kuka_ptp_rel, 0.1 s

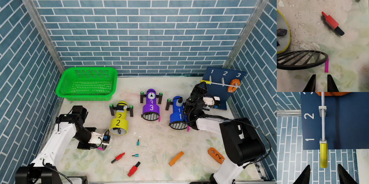R joints 15 101 48 54 49 89, 468 -308 215, 83 -55 -1, -1 0 -100, 48. L joints 1 74 52 -68 18 99, 195 253 100, 0 -31 -95, -99 15 -5, 18. Camera -106 45 886, 63 0 -78, -1 -100 0

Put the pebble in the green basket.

R: GRIP(46.8)
L: PTP_REL {A1 -0.76, A2 -2.52, A3 -0.27, A4 0.19, A5 0.10, A6 -4.60}
L: GRIP(17.6)
